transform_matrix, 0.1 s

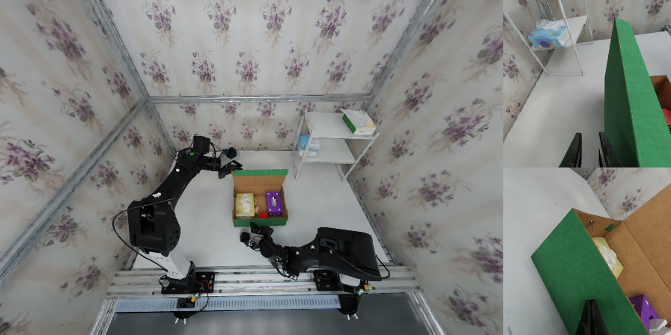R 208 46 64, 83 49 -26, 52 -51 68, 0. L 397 102 248, 19 -89 -41, -97 -11 -20, 16. Camera -56 59 788, 64 -1 -77, -2 -100 1
right matrix: -0.203 0.523 0.828 0.208 0.705 -0.509 0.494 0.046 0.680 0.684 -0.265 0.064; gripper: 0.000
left matrix: -0.127 -0.974 0.186 0.397 -0.440 -0.112 -0.891 0.102 0.889 -0.195 -0.414 0.248; gripper: 0.016

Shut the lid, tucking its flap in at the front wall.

left matrix: -0.046 -0.987 0.156 0.357 -0.494 -0.113 -0.862 0.105 0.868 -0.117 -0.482 0.237
